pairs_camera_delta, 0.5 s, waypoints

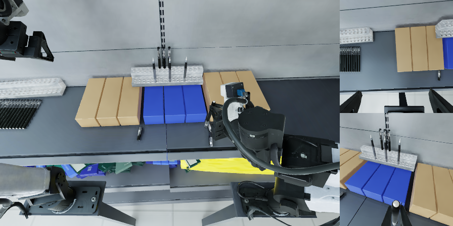R 129 -14 485, -31 -55 77, 94 -28 19, 10. L -352 -142 420, -1 16 99, 100 3 0, 92. Camera 557, 0 -59 -80

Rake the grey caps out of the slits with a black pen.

R: position x=-24 y=+6 z=+2 rotation rx=-8.4 ry=+4.5 rz=-13.6 grip=-10 | L: position x=+0 y=+0 z=+0
